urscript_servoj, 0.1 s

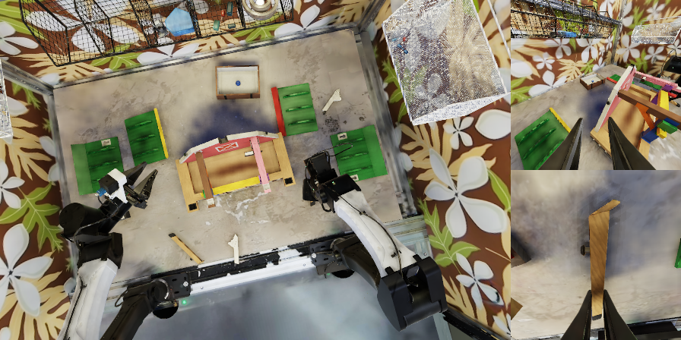R joints 11 83 41 -48 0 27, 204 -261 29, -2 0 -100, -28 -96 1, 13. L joints 4 77 33 28 50 8, 360 194 208, 66 -74 -17, -74 -67 7, 34. Camera 248 -70 867, 8 -2 -100, -21 -98 0
servoj([0.1835, 1.4409, 0.7190, -0.8459, -0.0035, 0.4775]) # right
rq_move(219) # right
servoj([0.0648, 1.3458, 0.5756, 0.4968, 0.8761, 0.1482]) # left
rq_move(161) # left

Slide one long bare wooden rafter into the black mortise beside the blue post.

servoj([0.2268, 1.2886, 0.8740, -1.0711, 0.0025, 0.5235]) # right
rq_move(255) # right
